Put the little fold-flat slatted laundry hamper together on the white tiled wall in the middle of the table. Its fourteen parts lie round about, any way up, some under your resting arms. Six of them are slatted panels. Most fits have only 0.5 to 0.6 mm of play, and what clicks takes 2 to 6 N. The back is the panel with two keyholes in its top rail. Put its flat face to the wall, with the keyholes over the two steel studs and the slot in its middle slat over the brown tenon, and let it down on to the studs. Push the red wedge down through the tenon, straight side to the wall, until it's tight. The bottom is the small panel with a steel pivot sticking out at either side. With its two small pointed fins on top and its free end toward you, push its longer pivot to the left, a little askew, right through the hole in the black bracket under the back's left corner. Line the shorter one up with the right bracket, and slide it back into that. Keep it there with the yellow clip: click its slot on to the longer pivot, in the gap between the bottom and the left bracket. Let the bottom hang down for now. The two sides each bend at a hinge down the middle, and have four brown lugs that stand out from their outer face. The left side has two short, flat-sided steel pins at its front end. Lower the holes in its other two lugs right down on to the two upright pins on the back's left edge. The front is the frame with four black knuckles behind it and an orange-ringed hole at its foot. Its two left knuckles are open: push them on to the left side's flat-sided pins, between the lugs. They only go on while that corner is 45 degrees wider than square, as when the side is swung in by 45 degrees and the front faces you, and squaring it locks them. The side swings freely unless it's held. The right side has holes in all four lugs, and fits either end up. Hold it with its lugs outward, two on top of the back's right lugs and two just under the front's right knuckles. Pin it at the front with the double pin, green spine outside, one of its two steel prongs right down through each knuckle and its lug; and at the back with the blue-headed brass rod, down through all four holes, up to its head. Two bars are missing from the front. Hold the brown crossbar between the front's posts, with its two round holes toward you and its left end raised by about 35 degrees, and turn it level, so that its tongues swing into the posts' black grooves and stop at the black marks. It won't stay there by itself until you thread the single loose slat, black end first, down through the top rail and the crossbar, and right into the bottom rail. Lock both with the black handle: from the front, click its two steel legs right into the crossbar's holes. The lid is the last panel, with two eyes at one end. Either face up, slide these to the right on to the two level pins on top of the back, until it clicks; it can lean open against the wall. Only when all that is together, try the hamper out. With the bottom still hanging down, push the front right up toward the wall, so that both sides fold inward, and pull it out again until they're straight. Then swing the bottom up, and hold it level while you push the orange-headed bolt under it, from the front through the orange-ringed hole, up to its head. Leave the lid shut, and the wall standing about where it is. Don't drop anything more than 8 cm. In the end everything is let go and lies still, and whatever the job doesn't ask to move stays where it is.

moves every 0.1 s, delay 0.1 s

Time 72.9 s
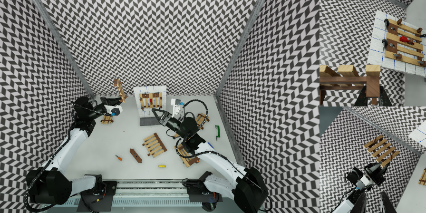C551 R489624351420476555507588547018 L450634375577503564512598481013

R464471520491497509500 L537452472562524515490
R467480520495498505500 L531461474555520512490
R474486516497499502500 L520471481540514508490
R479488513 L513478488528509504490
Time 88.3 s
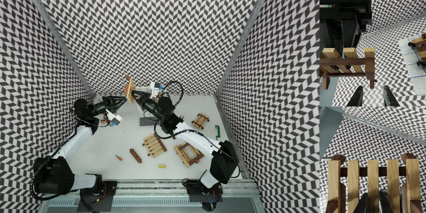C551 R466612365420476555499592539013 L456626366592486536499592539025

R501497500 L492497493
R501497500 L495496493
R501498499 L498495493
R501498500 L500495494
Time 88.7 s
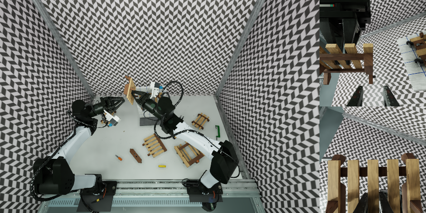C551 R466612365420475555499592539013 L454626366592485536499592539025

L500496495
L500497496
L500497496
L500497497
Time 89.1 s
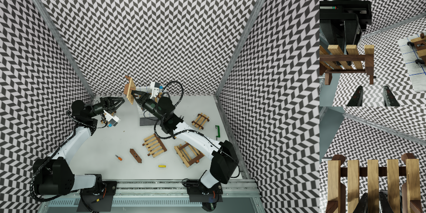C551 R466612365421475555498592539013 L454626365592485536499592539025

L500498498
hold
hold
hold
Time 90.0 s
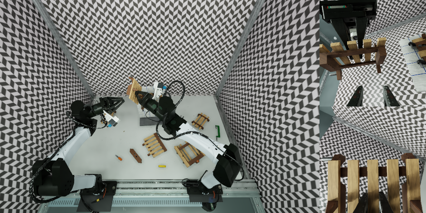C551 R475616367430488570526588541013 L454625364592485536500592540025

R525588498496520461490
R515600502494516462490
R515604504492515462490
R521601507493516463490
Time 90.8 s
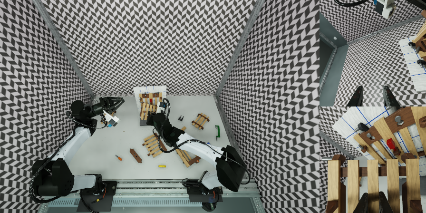C551 R487664370462533587584551518013 L454625364592485536500592540025

R541583513490518460490
R538575515490518461490
R535567517490517463490
R517547521493514471490
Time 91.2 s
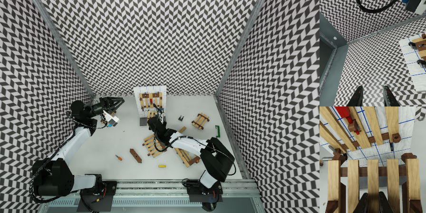C551 R494687375488550586598519502013 L454625364592485536500592540025

R502530524496511479490
R492517520498508486490
R490512514498505490490
R499511505498504492490
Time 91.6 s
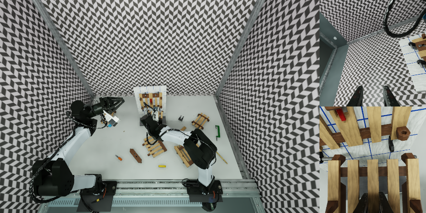C551 R490692384500551586600507495013 L454625364592485536500592540025

R506512499498504493490
R509513495497503493490
R509514495497503493490
R509514495497503493490
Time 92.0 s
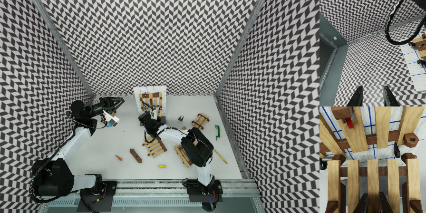C551 R489692385501551586600507495013 L454625364592485536500592540025

R508513495497503494490
R507511496498503495490
R505507496499502496490
R503503498
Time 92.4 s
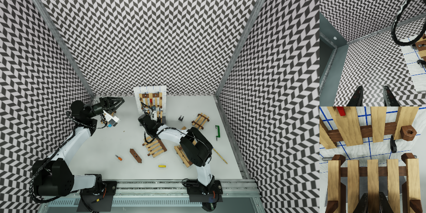C551 R491695384506553585600501493013 L454625364592485536500592540025

R502502499
hold
hold
hold
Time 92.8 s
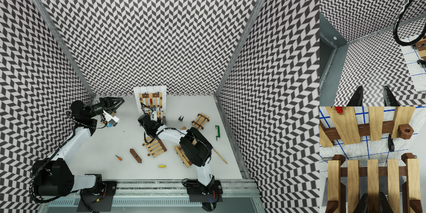C551 R491695383507553585600500492013 L454625364592485536500592540025

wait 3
R497501500
R494501501
R491500502
R489496503
R488492503
R491491503
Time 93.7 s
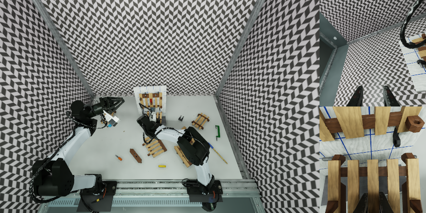C551 R489696384507553584600499492013 L454625364592485536500592540025

R495493502
R498495501
R498495501
R498494501
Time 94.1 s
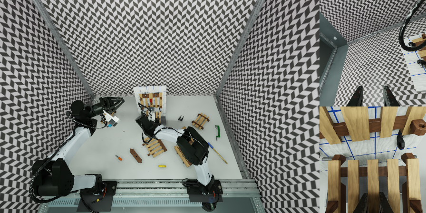C551 R488696384507553584600500492013 L454625364592485536500592540025

R498494501
R498495501
R498496501
R499498500
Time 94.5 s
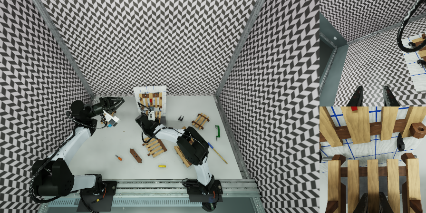C551 R488695384507553585600500492013 L454625364592485536500592540025

hold
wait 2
R499500500
R497499501
R496499501
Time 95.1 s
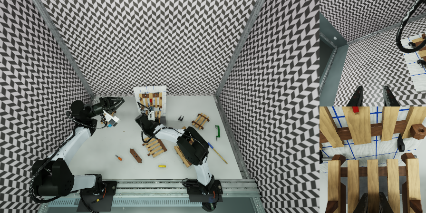C551 R487695384507553585600500492013 L454625364592485536500592540025

R495500501
R496501500
R495501500
R495501500
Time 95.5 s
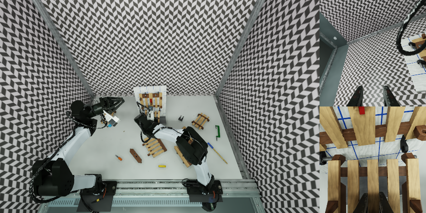C551 R486694384507553585600500492013 L454625364592485536500592540025

R496500501
R497500501
hold
hold
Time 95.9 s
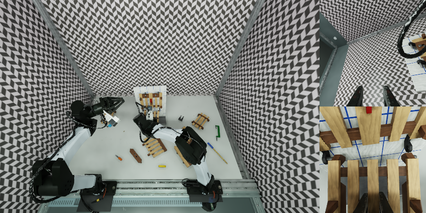C551 R485694384506553585600500492013 L454625364592485536500592540025

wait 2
R497500500500500501490
R495501500501500502490
R493501501
R492500501
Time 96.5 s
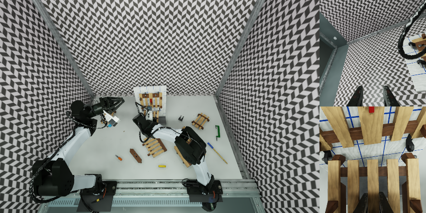C551 R484695384507553585600501492013 L454625364592485536500592540025

R493500501
R496500500
hold
hold
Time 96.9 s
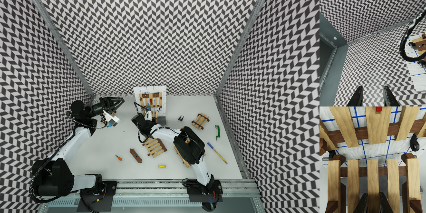C551 R482695384506552585600501492013 L454625364592485536500592540025

R501500502500497500490
R504500504500494500490
R506500506500492500490
R504499505500490500490
R504499506499487500490
R504499506499486501490
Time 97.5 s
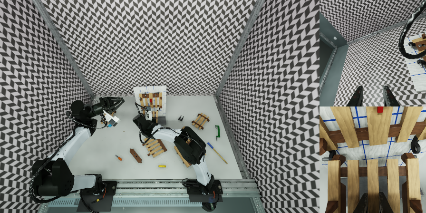C551 R483695385502551586600500497013 L454625364592485536500592540025

R504499505498488501490
R502499504498491501490
R501499502499493501490
R501500502499495501490
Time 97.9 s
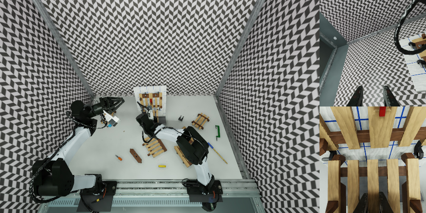C551 R483695386497551586600500503013 L454625364592485536500592540025

R501500502499495502490
R501500502499495502490
R501500501499496501490
hold
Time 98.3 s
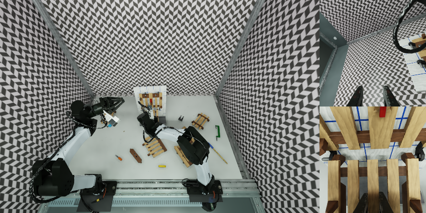C551 R484695387494552585600501507013 L454625364592485536500592540025

hold
hold
hold
hold
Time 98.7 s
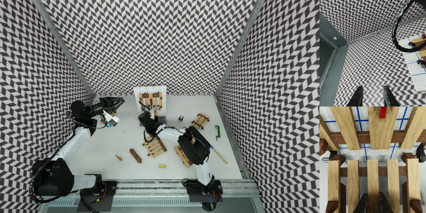C551 R484695387493552585600501508013 L454625364592485536500592540025

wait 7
R502500499500501500490
R504500500
R505500500500502500490
R507500500
R509500500
R510500500
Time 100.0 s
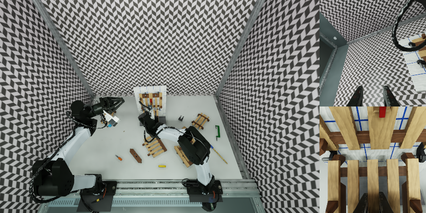C551 R484695387492552585600502508013 L454625364592485536500592540025

R509500500
R508500500
R506500500
R506499500
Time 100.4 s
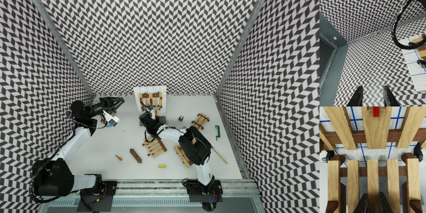C551 R485695387492552585600502508013 L454625364592485536500592540025

R506499500
R506500500
R506500500
R506500500
R506500500
R505500500
R505500500
R505500500
R505500500
R505500500
R504500500
R504501500
R503501500
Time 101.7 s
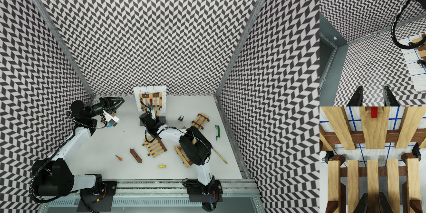C551 R485695387493552585600502508013 L454625364592485536500592540025

R503501500
R503501500
R503501500
hold
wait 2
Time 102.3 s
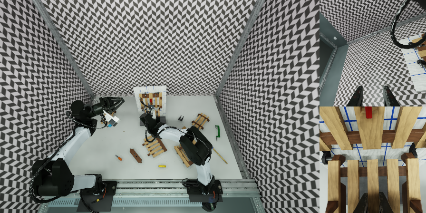C551 R486695387494552585600501507013 L454625364592485536500592540025

R498503500506500500490
R497506500512499501490
R497507501515499501490
R497507502517499501490
R497508502519500500490
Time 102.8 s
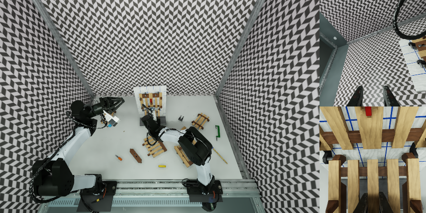C551 R486696387490542590600503509013 L454625364592485536500592540025

R497506502515501499490
R497504501510502499490
R497503500505501499490
R497503500504501499490
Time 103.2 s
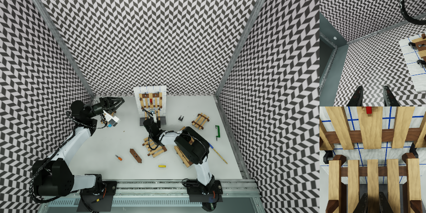C551 R486697388490533594599503510013 L454625364592485536500592540025

R497503500504501499490
R497503500504501499490
R497503500503501499490
R497503499503501499490
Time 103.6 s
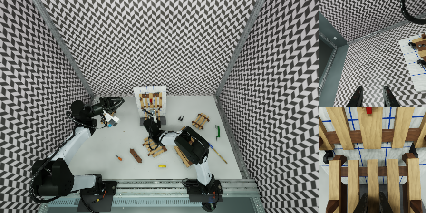C551 R486697388490533594599503510013 L454625364592485536500592540025

R497502499503501499490
R497502500503501499490
R497503500503501499490
R497503499503501499490
R497502500503501499490
R498501500502501499514
R500500501500500500506
R499500500
R495499499
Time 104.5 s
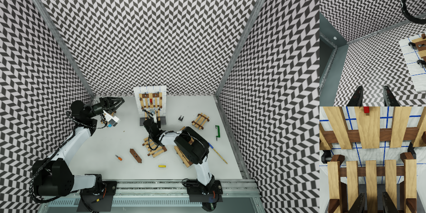C551 R487697388491533594600502508020 L454625364592485536500592540025

R495497495
R496495490
R496494485
R497495483
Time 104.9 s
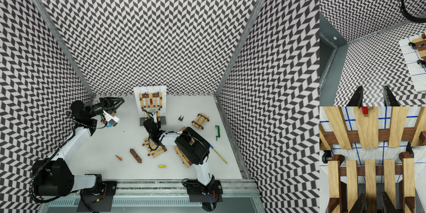C551 R487695386491533594600504508020 L454625364592485536500592540025

R496498484
R490496486501495501500
R484492490502494503500
R480490490502492505500
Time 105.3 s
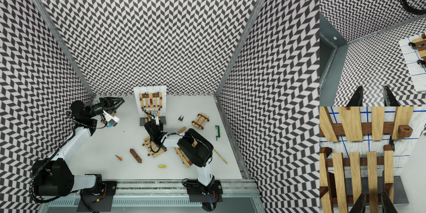C551 R493697383498535594600498503019 L454625364592485536500592540025

R478488490502492505500
R478489488502492505500
R478490488502492505500
R478492491502492505500
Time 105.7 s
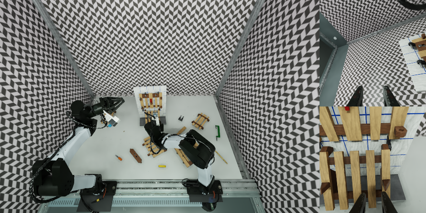C551 R493695380498534594600498503019 L454625364592485536500592540025

R478493494502492505500
R478493496502492505500
R478493496502492505500
R478493496502492505500
R478493496502492505500
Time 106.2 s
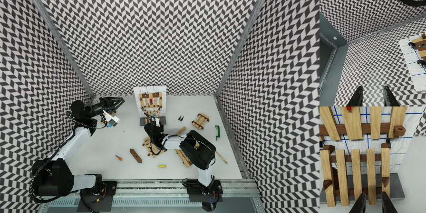C551 R493695379498534594600498503019 L454625364592485536500592540025

R479493497502493505500
R484494499501494504500
R489495501501496503500
R493497502500497502500
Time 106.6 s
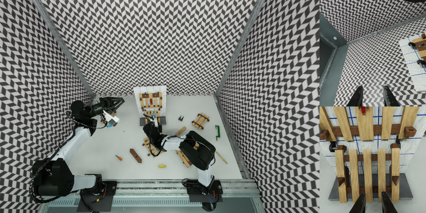C551 R489694378492533594600502508019 L454625364592485536500592540025

R496497502
R498498502
R499498502
R500498502
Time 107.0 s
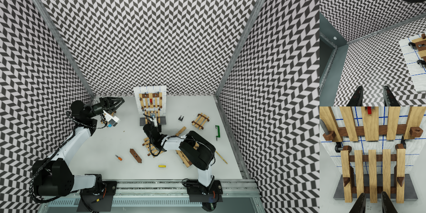C551 R487694378489533594599504510019 L454625364592485536500592540025

hold
R502501500
R502502500
R502502500
R502502500
R502502499
R501502499
R502513486490490484521
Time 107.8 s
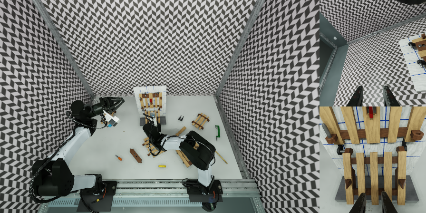C551 R487693379489532594599504510019 L454625364592485536500592540025

R502523473481480470521
R508518453473468460512
R513510438469461457500
R523500425468457461500
